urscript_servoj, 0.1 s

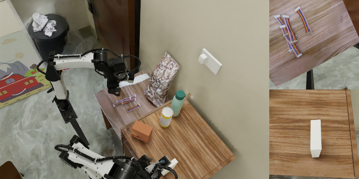R joints -60 74 91 -81 -39 -53, 220 -415 402, 71 3 -70, 4 -100 0, 93. L joints -28 96 96 -76 4 1, 306 79 295, 19 -17 -97, -49 -87 6, 89. Camera 46 -520 1285, 28 46 -84, 85 -52 0
servoj([-1.0415, 1.2957, 1.5838, -1.4173, -0.6858, -0.9206]) # right
rq_move(2) # right
servoj([-0.4816, 1.6672, 1.6784, -1.3255, 0.0660, 0.0130]) # left
rq_move(12) # left

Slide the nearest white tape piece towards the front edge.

rq_move(0) # right
servoj([-0.4096, 1.6931, 1.5857, -1.2424, 0.0744, 0.0294]) # left
rq_move(11) # left
